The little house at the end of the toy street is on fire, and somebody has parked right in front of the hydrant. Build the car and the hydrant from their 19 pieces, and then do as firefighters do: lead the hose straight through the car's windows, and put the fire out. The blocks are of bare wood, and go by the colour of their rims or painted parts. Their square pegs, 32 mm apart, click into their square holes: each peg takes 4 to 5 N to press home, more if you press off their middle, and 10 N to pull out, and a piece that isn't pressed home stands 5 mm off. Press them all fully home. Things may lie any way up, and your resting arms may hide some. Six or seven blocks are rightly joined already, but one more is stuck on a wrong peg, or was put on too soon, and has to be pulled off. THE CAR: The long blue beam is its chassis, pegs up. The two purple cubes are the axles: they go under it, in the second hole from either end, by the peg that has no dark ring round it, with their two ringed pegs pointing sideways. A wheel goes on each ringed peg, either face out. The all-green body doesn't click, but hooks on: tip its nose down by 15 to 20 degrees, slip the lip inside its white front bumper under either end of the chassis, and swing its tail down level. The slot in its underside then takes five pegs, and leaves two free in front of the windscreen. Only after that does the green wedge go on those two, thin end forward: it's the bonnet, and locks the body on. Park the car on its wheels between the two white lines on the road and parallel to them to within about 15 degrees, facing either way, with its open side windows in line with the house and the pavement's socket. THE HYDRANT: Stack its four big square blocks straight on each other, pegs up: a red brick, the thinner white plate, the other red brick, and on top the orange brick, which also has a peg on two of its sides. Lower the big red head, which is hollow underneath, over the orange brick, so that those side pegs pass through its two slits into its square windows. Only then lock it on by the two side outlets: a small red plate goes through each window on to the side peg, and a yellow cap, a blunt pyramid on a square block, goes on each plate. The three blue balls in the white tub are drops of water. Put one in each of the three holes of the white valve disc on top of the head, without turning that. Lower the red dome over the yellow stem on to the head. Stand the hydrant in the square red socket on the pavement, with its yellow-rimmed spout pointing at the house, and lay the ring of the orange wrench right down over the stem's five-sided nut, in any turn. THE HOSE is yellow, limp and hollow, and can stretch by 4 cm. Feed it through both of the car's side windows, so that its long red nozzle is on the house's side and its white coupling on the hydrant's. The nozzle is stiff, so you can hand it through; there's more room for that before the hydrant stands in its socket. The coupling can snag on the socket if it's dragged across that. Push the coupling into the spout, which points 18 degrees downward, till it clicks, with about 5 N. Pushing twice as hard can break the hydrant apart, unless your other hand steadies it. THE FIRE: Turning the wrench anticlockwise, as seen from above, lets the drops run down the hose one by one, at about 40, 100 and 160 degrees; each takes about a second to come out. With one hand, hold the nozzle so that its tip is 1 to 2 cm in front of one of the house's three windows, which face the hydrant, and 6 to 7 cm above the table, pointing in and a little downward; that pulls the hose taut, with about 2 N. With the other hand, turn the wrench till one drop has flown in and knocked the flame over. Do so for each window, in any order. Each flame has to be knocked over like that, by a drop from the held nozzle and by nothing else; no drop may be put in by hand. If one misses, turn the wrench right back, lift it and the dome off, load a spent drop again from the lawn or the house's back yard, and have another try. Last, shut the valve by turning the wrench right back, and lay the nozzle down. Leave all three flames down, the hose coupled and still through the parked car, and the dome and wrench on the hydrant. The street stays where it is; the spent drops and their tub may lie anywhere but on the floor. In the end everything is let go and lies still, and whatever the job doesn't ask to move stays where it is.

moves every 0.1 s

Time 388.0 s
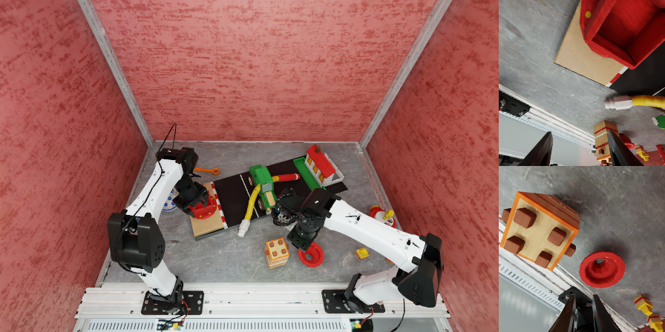C551 R546686319503600500565498576028 L457683347519597484562501579053

R548496497500510501535
R548497497500509501512
R548499496500508501506
R547501496500507500500
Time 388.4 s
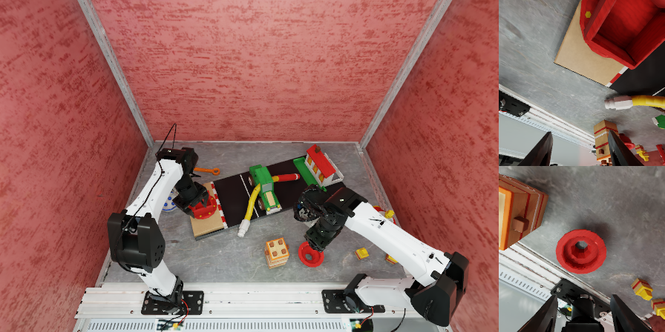C551 R561686320503600500576498565051 L457683347519597484562501579053

R546503496500507500500
R545506495500506500500
R545507495500506501500
R544509496501505501500
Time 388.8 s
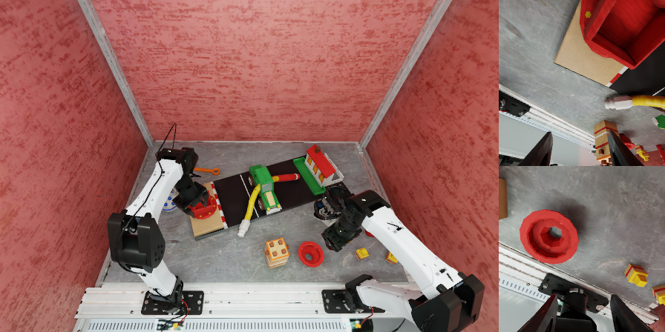C551 R576689321503600498585498553051 L457683347519597484562501579053

R542510497502505501500
R538512498502503501500
R538513500503503501500
R538513502503503500500
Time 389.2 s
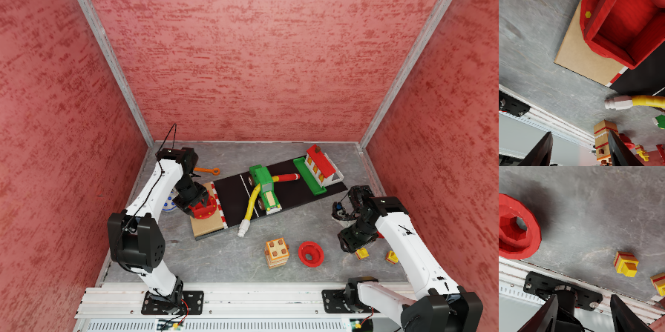C551 R588693320503600496590499544051 L457683347519597484562501579053

R532510503504502500500
R530510504504501500500
R529511503504501500500
R526510503503501500500
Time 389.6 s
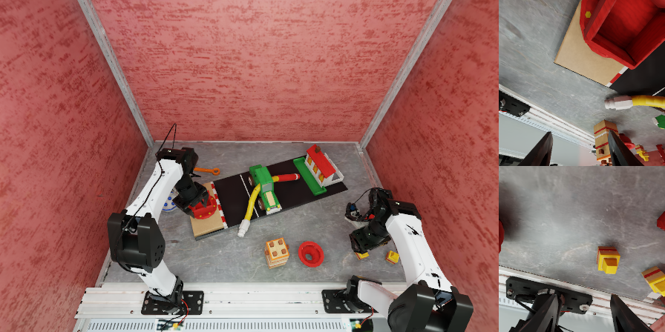C551 R599697320502600497594499535051 L457683347519597484562501579053

R522509503503500500500
R518507503503499500500
R516507502503500500500
R513506502
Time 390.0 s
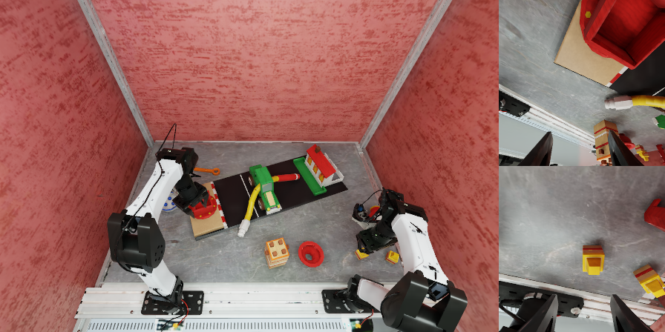C551 R607700321503600498595498531051 L457683347519597484562501579053

R509504501
R506505501502499500500
R504506500
R504507500
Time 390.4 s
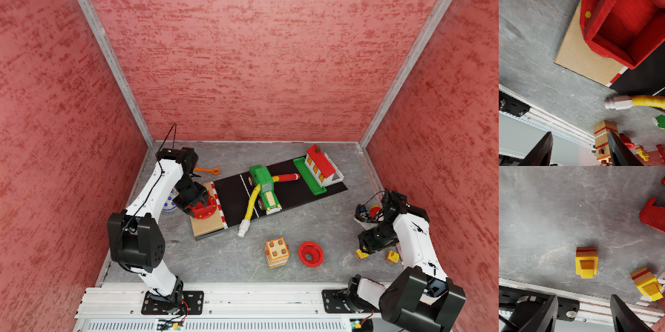C551 R609702321503600498595498530051 L457683347519597484562501579053

R504508500
R504508500
R503505500
R502502500
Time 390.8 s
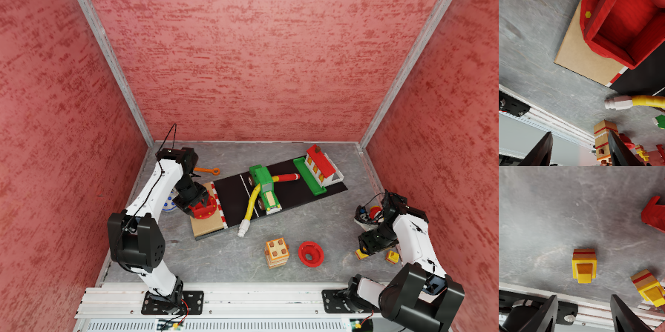C551 R610704321503600498595498530051 L457683347519597484562501579053

hold
hold
hold
hold
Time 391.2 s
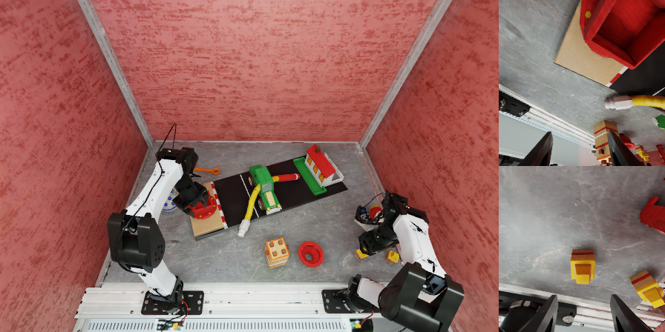C551 R610704321503600498595498531051 L457683347519597484562501579053

hold
hold
hold
hold
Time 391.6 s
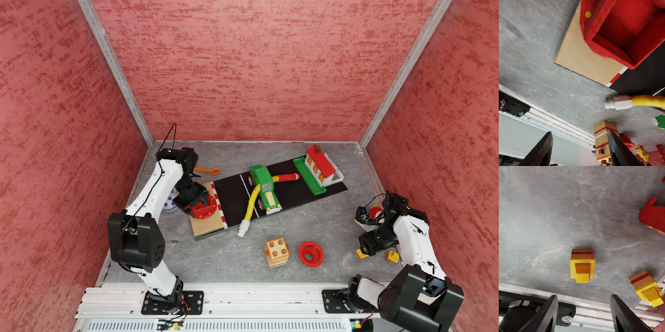C551 R610704321503600499595497532051 L457683347519597484562501579053

hold
hold
R499506501500501501500
R499512501
R499520501
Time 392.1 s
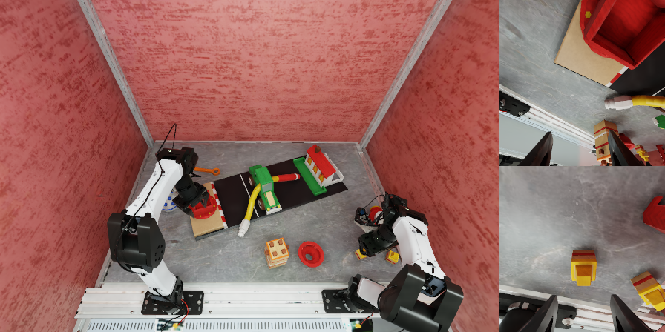C551 R610705321503600499595498532051 L457683347519597484562501579053

R500523503
R501518504
R502515506
R502514506
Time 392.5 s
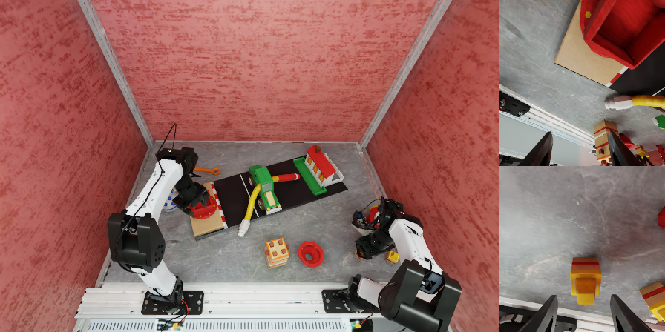C551 R610712320503600499595498532051 L457683347519597484562501579053

R501514505
R501513504
R501511504
R501511503
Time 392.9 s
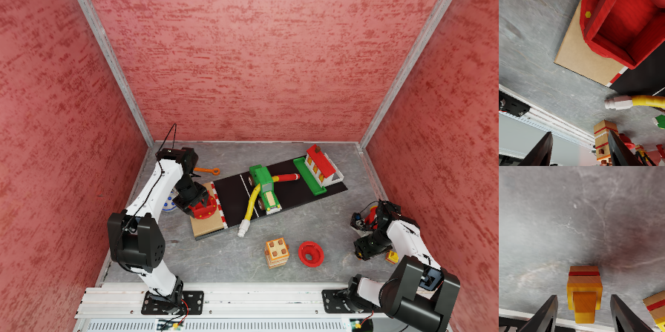C551 R610715321503600499595497532051 L457683347519597484562501579053

R500509502
R500509502
R500509503
R500508502
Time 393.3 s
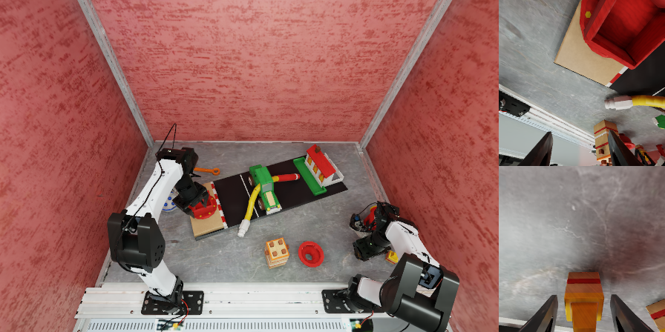C551 R610718321503600500595497531051 L457683347519597484562501579053

R500505502
R500503502
R499502501
R499502500
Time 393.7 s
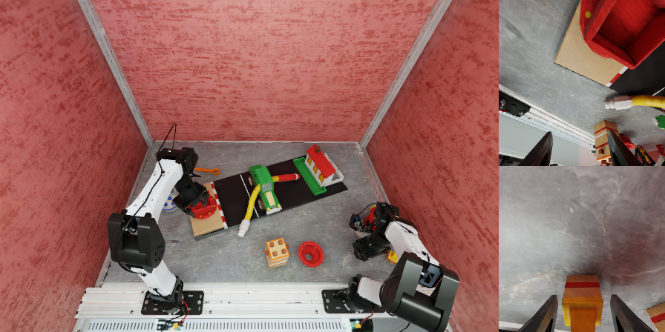C551 R610718321503600500595497531051 L457683347519597484562501579053

R499502500
R499502500
R499502500
R499502500
R499502500
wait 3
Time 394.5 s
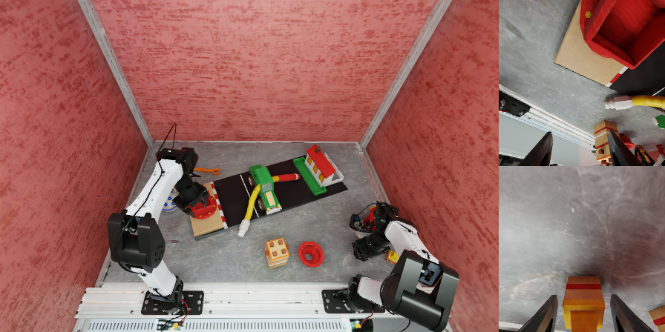C551 R610719321502600499595498531051 L457683347519597484562501579053

hold
hold
R500500500501501500460
R500499500501501500460
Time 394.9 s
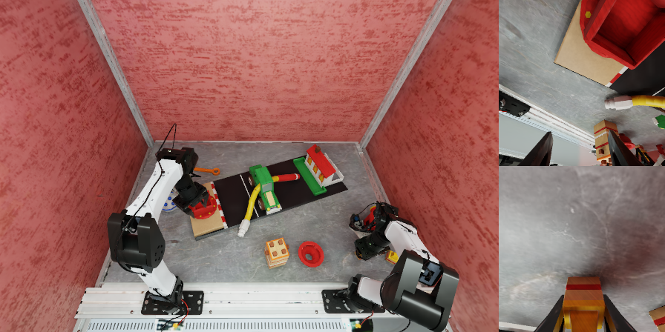C551 R610719321502600499595498531031 L457683347519597484562501579053

R500499500501500500468
R500500500500500500470
R500500500500500500470
R500499500500500500470
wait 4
R500486499
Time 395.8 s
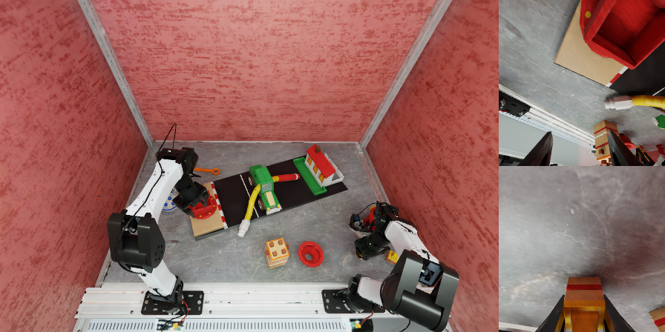C551 R610719321502600499595498531031 L457683347519597484562501579053

R500473499
R498453501501497499490
R496441501501494499490
R480453501499493500490
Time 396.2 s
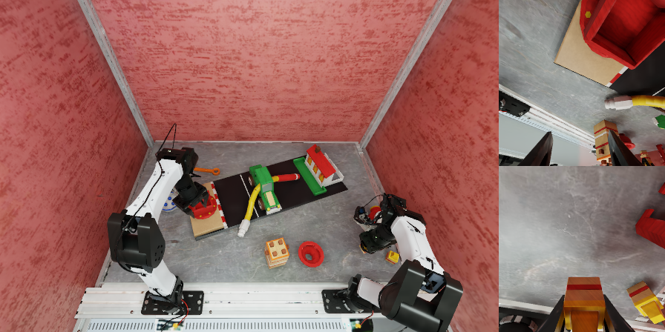C551 R611705325504600504595495532031 L457683347519597484562501579053

R465471500496492502490
R455486499494493502490
R469491498496498502490
R471492504498500501490
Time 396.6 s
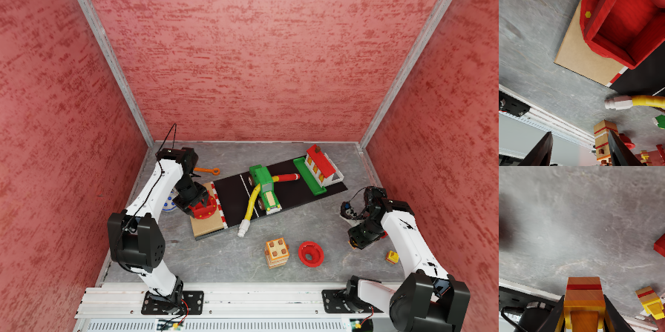C551 R599701326502600501590498543031 L457683347519597484562501579053

R469494509499501500490
R460495513500498500490
R471495511
R473495512501502500490
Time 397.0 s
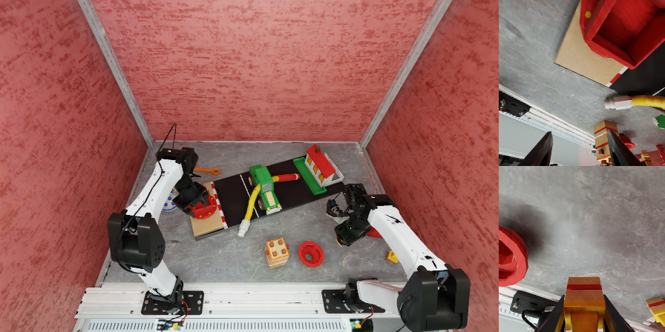C551 R587700328502600499588499547031 L457683347519597484562501579053

R470495515502501500490
R461496518502498499490
R470496516
R471496517503500500490
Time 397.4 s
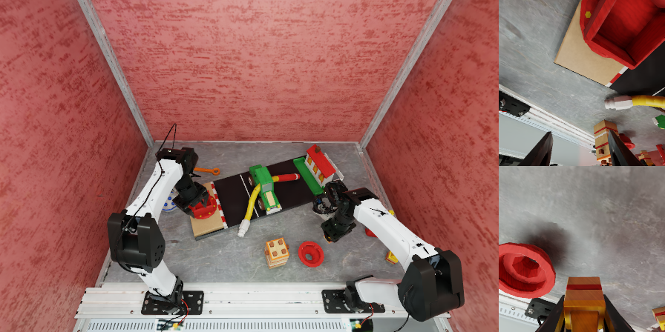C551 R576700331502600497586499551031 L457683347519597484562501579053

R468496518503500500490
R461496521503498500490
R469496517503498500490
R470496517504499501490
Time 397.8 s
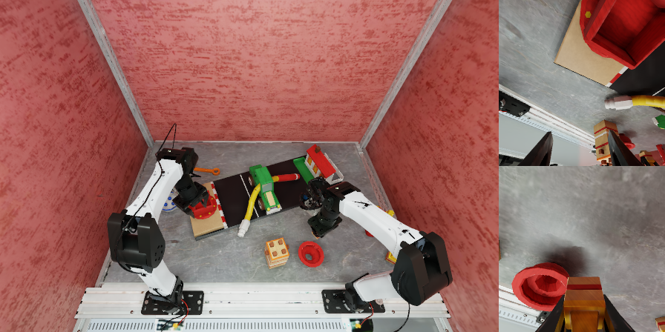C551 R566700335503600497584499554031 L457683347519597484562501579053

R467496517503498501490
R459496521503497501490
R467497517503497501490
R468497516503498501490
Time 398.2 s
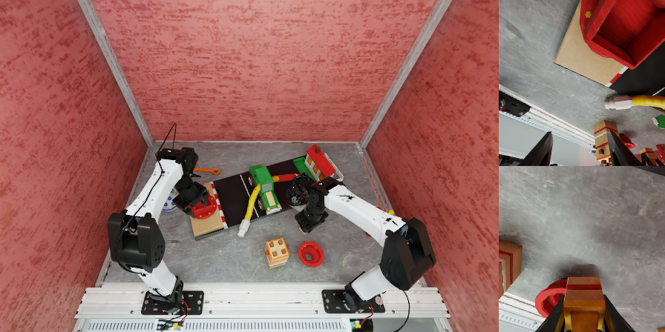C551 R555700339502600498582499557031 L457683347519597484562501579053

R466496516503497501490
R458496519502496500490
R468497514502497500490
R470497511501497500490
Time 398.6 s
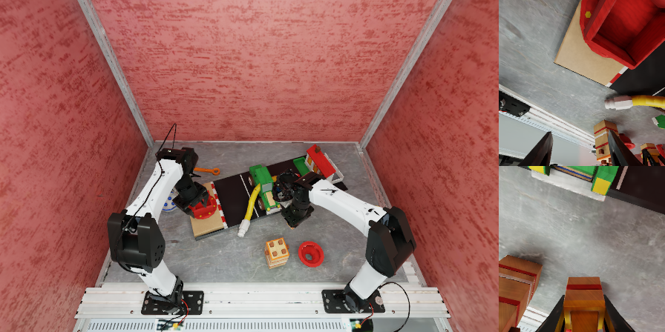C551 R544700344501600500580499561031 L457683347519597484562501579053

R468496510501497500490
R459496513501495500490
R468498509501496499490
R470499501500496499490
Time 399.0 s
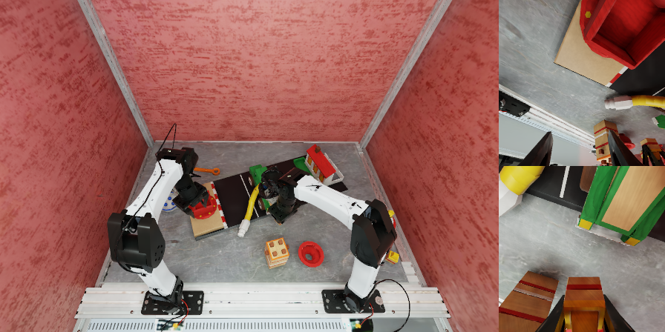C551 R533700347500600501577499564031 L457683347519597484562501579053

R469498495500496498490
R460497493500495499490
R470499494500497499490
R475499487500497498490
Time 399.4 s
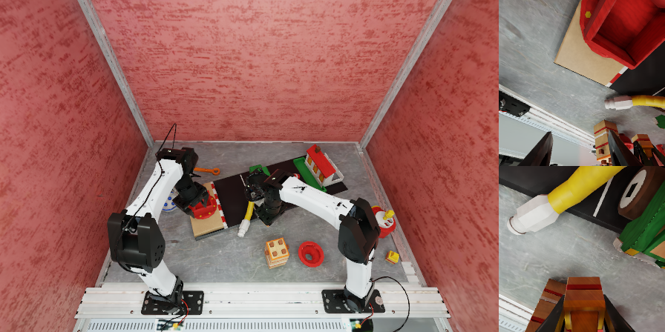C551 R520699345500600500573500569031 L457683347519597484562501579053

R477499479500497498490
R471498474500496499490
R476499480501497499490
R479500478500497499490
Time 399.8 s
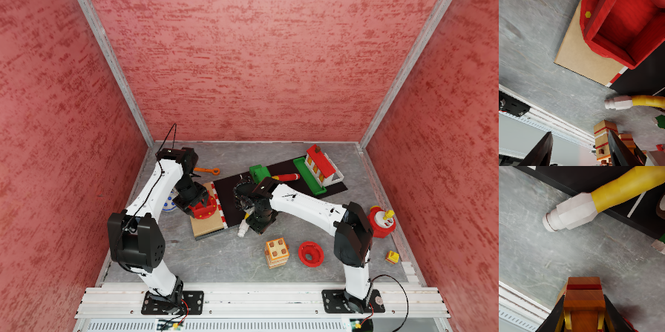C551 R512699337500600500569500573031 L457683347519597484562501579053

R480500475500497498490
R477500470501497498490
R472502465501495499490
R473504464501495499490
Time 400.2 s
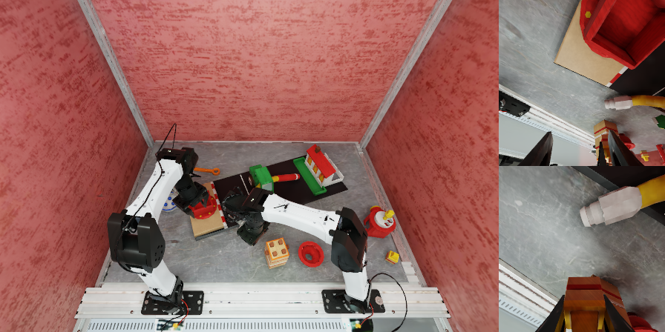C551 R505700326501600499565500576031 L457683347519597484562501579053

R478504473501497499490
R481513480501498499490
R483522484501497500490
R487519491
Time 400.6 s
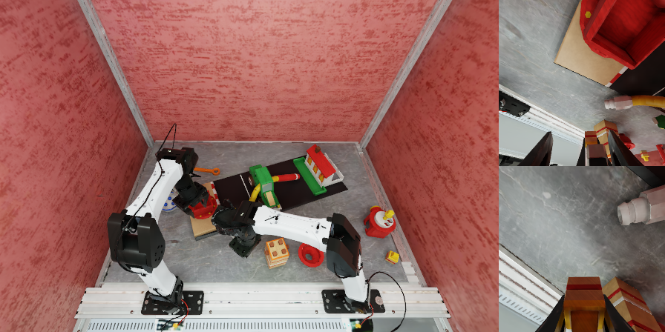C551 R500703318501600499562500579031 L457683347519597484562501579053

R492525496
R495527501502498500490
R497526502
R496524503
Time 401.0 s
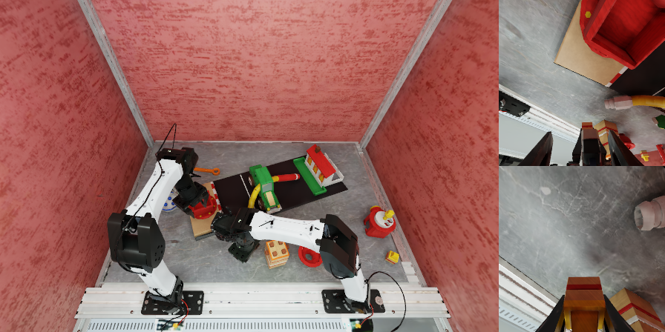C551 R499709317502600499561500579031 L457683347519597484562501579053

R495521503502498501490
R496519503502498501490
R497515502
R497513502
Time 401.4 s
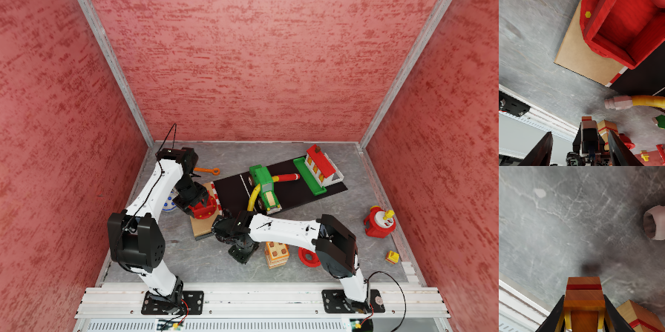C551 R498714318501600499561500579031 L457683347519597484562501579053

R498512502
R499513502
R500514501
R499513501
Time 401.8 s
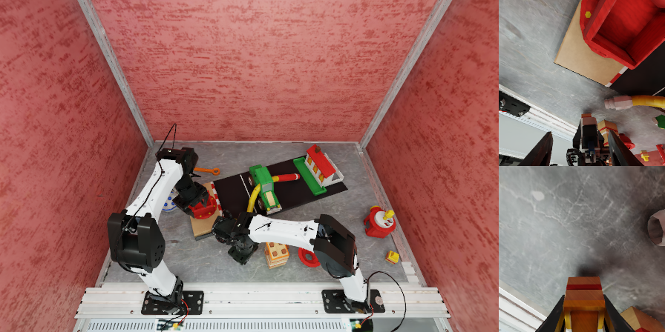C551 R498716318500600499561500579031 L457683347519597484562501579053

R499511501
R499510501
R500511501
R501510501
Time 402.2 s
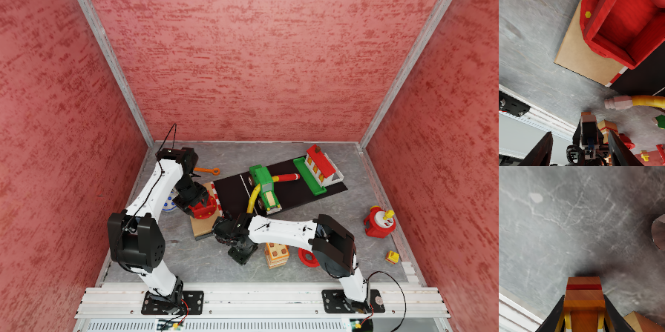C551 R498717318500600499561501579031 L457683347519597484562501579053

R501509500
R501507501
R500506501
R500506500
R501506501
R501506501
R501506500
R501506500
R501506501
R501506500
R501506500
R501506500
R501506500
R501506500
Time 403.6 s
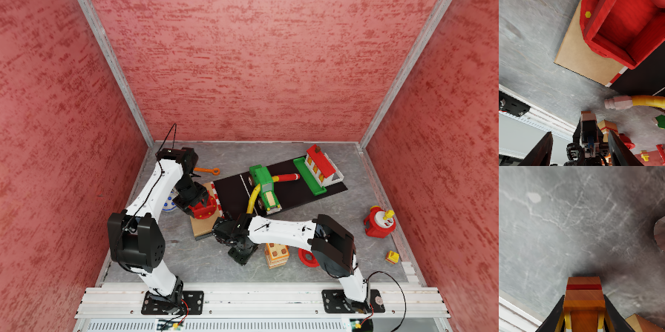C551 R498718318500600499561501579031 L457683347519597484562501579053

R501506500
R500504500
hold
hold
R500501501501499500522
